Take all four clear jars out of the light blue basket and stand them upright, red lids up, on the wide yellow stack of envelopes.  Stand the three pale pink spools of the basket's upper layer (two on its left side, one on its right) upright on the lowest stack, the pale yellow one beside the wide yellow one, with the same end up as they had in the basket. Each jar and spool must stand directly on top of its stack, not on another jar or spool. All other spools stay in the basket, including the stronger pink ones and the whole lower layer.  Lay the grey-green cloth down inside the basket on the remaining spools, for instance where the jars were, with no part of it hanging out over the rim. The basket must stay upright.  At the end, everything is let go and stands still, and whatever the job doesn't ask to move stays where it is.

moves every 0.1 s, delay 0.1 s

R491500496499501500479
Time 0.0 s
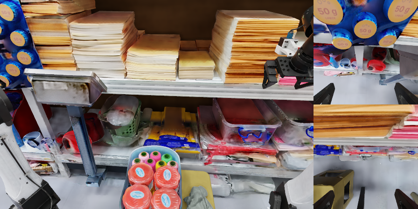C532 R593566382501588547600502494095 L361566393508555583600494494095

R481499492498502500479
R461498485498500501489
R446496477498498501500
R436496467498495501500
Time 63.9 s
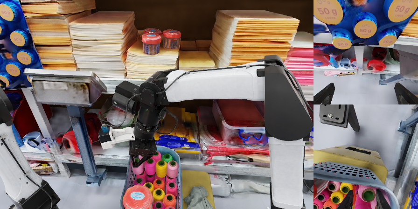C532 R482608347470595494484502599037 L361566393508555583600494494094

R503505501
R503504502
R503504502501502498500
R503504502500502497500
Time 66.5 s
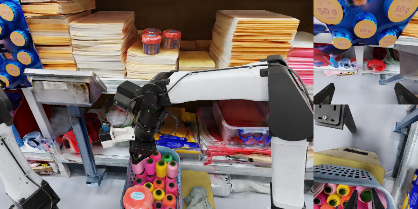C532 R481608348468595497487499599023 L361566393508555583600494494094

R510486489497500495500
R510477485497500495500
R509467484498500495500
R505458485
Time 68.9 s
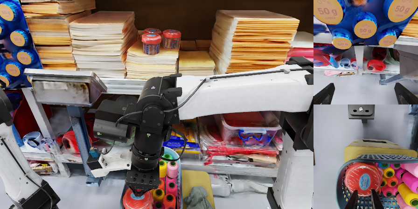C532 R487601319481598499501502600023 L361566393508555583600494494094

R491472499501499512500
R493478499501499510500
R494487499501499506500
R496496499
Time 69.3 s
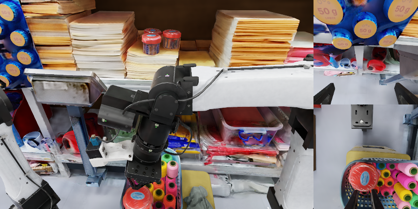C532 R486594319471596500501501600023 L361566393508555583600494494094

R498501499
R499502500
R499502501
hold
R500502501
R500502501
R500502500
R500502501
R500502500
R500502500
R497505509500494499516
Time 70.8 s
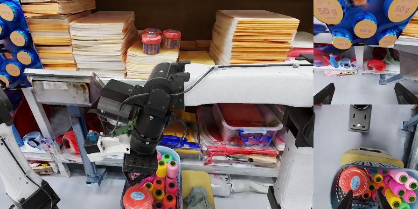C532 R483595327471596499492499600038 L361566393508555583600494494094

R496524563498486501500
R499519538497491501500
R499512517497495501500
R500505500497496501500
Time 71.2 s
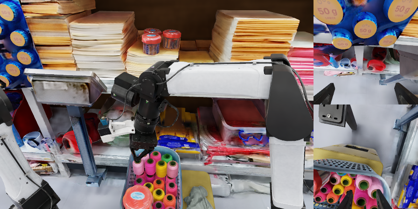C532 R483603349473596498486498599038 L361566393508555583600494494094

R499502493497497501500
R500502494497498501500
R501502494496499501500
R501503493496499500500
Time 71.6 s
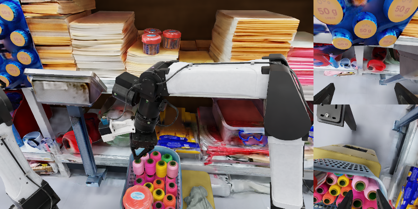C532 R482603350472596498484498599038 L361566393508555583600494494094

R502503493496499500500
R502503494497499500500
R503503496
R502502497
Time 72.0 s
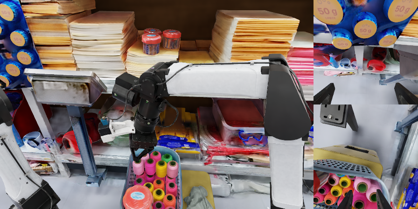C532 R482604349471596495483500599038 L361566393508555583600494494094

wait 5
R500498501
R500498501
R500498501
R500498501
R500498501
R498501501501502501500
R496504502501504502500
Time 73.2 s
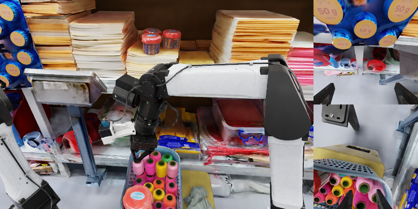C532 R483604348472596494483501598038 L361566393508555583600494494094

R497509501501504502500
R498511500501503501500
R499510500
R498508500
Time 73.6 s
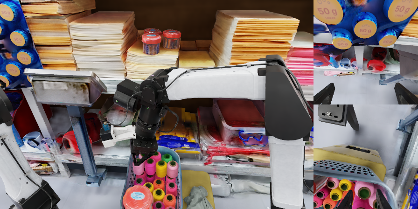C532 R483608348471596494484502599038 L361566393508555583600494494094

R499506500
R500503500501501500500
hold
hold
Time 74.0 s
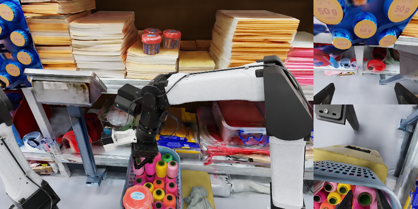C532 R483611348471596494484502599038 L361566393508555583600494494094

hold
hold
R501499501501502500484
R502499500501502499484
R504495498500502498491
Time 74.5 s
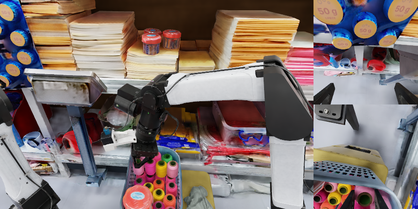C532 R483611348471596494485501599030 L361566393508555583600494494094

R506491495499501497493
R508481491499501497493
R508470488499501497493
R507461489
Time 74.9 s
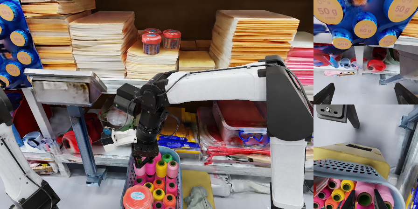C532 R484609346474596494486502599029 L361566393508555583600494494094

R507457490500502498490
R506458493500504498490
R505461495500506498490
R504470487500509499490
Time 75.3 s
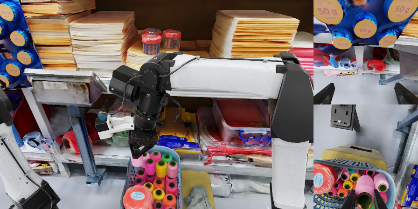C532 R483594344471596496487501599029 L361566393508555583600494494094

R503480479500511499490
R505492462499512499490
R505494452500512500490
R506500450500511500490
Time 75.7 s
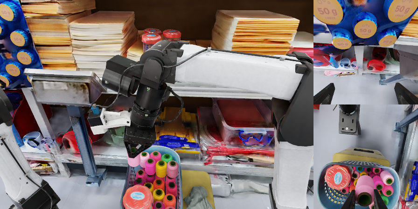C532 R483588334470595498495500600029 L361566393508555583600494494094

R503503455500509501490
R499511473501507502490
R497517488501504502490
R498521499501503501490
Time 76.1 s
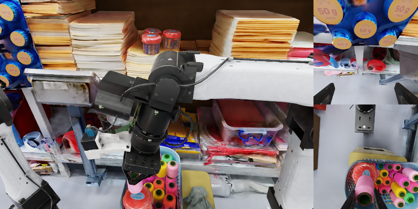C532 R485589318470595498498501600029 L361566393508555583600494494094

R499522503501502500490
R498514504
R497505504
R496500505
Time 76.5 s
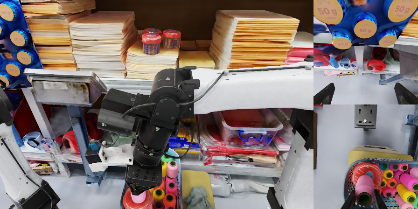C532 R486595317472596499499501600029 L361566393508555583600494494094

R498501505
R499501504
R499501504
R499501503
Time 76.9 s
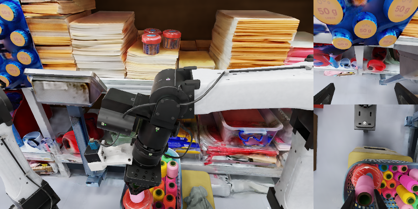C532 R486595317471596499499501600029 L361566393508555583600494494094

R499501502
hold
hold
hold
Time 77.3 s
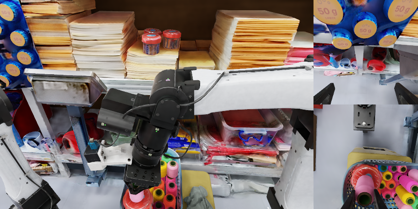C532 R485595318470595500499500600029 L361566393508555583600494494094

R495498501500500502529
R490496501500500504529
R479490501500500516520
R471484501500499526500
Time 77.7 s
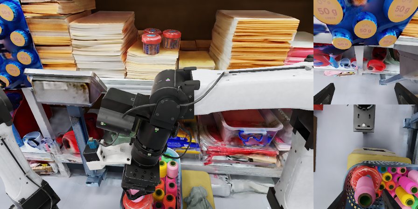C532 R484595318468595500499500600057 L361566393508555583600494494094

R470476500500499540500
R468466501500499551500
R476466499499498556500
R479464499499498559500
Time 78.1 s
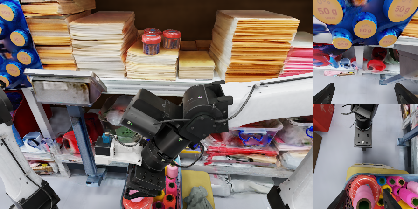C532 R482594318440580501500498600057 L361566393508555583600494494094

R486478498499498550500
R491490498499498541500
R495502498499498524490
R500512498498498511490
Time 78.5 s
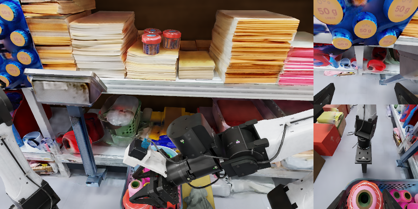C532 R485598318415552501501499600056 L361566393508555583600494494094

R496501498499498507494
R495495498499498506500
R493491498499498505500
R494492498499498504500
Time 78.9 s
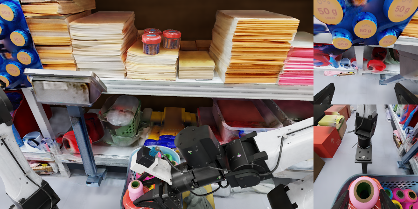C532 R485602318412548501501499600048 L361566393508555583600494494094

R495494499499499503500
R495494499499499503500
R496495499499499503500
R497497499
